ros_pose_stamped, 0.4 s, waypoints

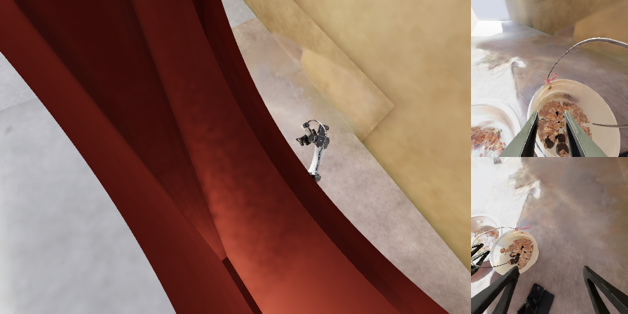R -7 -420 382, 32 -65 -69, -90 -43 -1, 93. L 240 -362 242, -21 -93 -29, -98 21 3, 40. Camera 608 384 1904, -7 -43 -90, -99 17 0
right_pose: {position: {x: -0.0070, y: -0.4202, z: 0.3818}, orientation: {x: 0.777, y: -0.492, z: 0.335, w: 0.203}}
right_gripper: {position: 0.0932}
left_pose: {position: {x: 0.2399, y: -0.3620, z: 0.2417}, orientation: {x: 0.513, y: -0.618, z: 0.365, w: 0.470}}
left_gripper: {position: 0.0399}

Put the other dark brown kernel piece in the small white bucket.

right_pose: {position: {x: -0.0069, y: -0.4201, z: 0.3821}, orientation: {x: 0.777, y: -0.492, z: 0.335, w: 0.204}}
left_pose: {position: {x: 0.2393, y: -0.3649, z: 0.2506}, orientation: {x: 0.512, y: -0.616, z: 0.366, w: 0.473}}
left_gripper: {position: 0.0407}
